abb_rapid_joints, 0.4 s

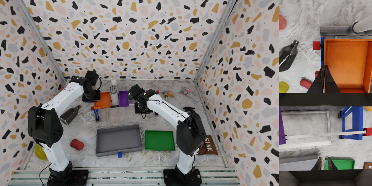R joints 37 103 87 -59 14 31, 340 -100 147, 36 -4 -93, 6 -100 6, 18. L joints -15 108 95 -60 -7 -20, 412 213 158, 31 4 -95, 11 -99 -1, 3. Camera -128 -58 873, 64 -2 -77, -1 -100 1
T_ROB_R: MoveAbsJ [36.9,102.7,87.0,-58.8,13.9,31.0], vmax, fine, tool0;
T_ROB_R: g_MoveTo 17.8;
T_ROB_L: MoveAbsJ [-14.8,107.9,94.7,-60.4,-6.9,-20.1], vmax, fine, tool0;
T_ROB_L: g_MoveTo 2.8;

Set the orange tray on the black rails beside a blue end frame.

T_ROB_R: MoveAbsJ [34.1,89.3,72.6,-53.9,12.2,29.0], vmax, fine, tool0;
T_ROB_R: g_MoveTo 33.9;
T_ROB_L: MoveAbsJ [-15.0,107.9,92.9,-58.5,-7.3,-20.3], vmax, fine, tool0;
T_ROB_L: g_MoveTo 0.0;
